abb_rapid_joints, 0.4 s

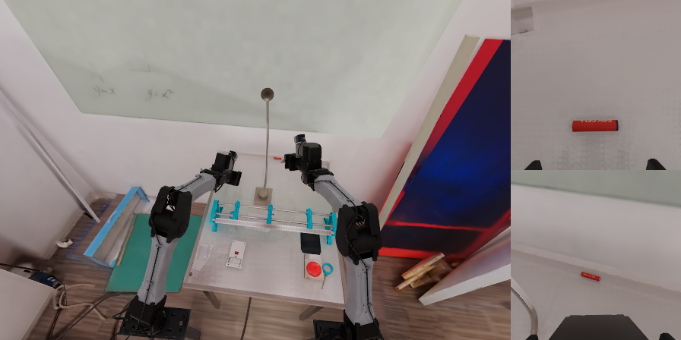R joints 15 129 105 -3 -1 0, 630 -142 186, 86 24 -45, 26 -97 -1, 78. L joints -16 139 107 -14 1 -1, 603 138 53, 66 -20 -72, -27 -96 1, 69. Camera -64 -4 883, 65 3 -76, 7 -100 2
T_ROB_R: MoveAbsJ [14.7,129.0,105.4,-3.3,-0.7,0.2], vmax, fine, tool0;
T_ROB_R: g_MoveTo 77.5;
T_ROB_L: MoveAbsJ [-15.6,138.9,106.6,-13.9,0.9,-0.8], vmax, fine, tool0;
T_ROB_L: g_MoveTo 68.8;

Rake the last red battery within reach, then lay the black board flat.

T_ROB_R: MoveAbsJ [15.0,130.0,106.2,-3.6,0.2,-0.2], vmax, fine, tool0;
T_ROB_R: g_MoveTo 64.2;
T_ROB_L: MoveAbsJ [-15.7,139.1,106.9,-13.9,0.8,-0.7], vmax, fine, tool0;
T_ROB_L: g_MoveTo 67.8;
